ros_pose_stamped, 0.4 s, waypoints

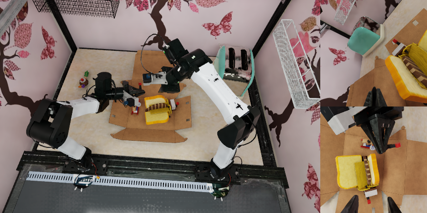R 280 -22 269, 15 47 -87, 95 19 26, 37. L 319 66 170, 28 -94 -21, -54 3 -84, 5. Camera -184 -35 915, 50 1 -87, 6 -100 2
right_pose: {position: {x: 0.2797, y: -0.0221, z: 0.2694}, orientation: {x: -0.591, y: -0.765, z: -0.238, w: 0.088}}
right_gripper: {position: 0.0369}
left_pose: {position: {x: 0.3188, y: 0.0658, z: 0.1701}, orientation: {x: 0.312, y: -0.712, z: 0.624, w: 0.076}}
left_gripper: {position: 0.0052}

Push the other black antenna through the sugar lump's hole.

right_pose: {position: {x: 0.2797, y: -0.0221, z: 0.2694}, orientation: {x: -0.592, y: -0.765, z: -0.238, w: 0.088}}
right_gripper: {position: 0.0371}
left_pose: {position: {x: 0.2890, y: 0.0377, z: 0.1808}, orientation: {x: 0.105, y: -0.730, z: 0.675, w: 0.020}}
left_gripper: {position: 0.0000}
